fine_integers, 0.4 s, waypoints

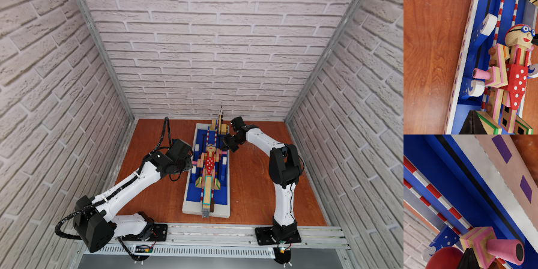R 427 -62 90, 11 55 -83, -67 -57 -47, 0. L 263 128 187, 47 -22 -85, 13 -94 32, 0. Camera -118 50 890, 63 1 -78, 2 -100 1
42679,-6249,9008,-23595,9612,1484,0,26310,12769,18738,27622,3006,6700,0

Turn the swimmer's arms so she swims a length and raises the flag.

41471,-6354,7296,-24219,9443,2786,0,26369,12768,18811,27604,3024,6693,0
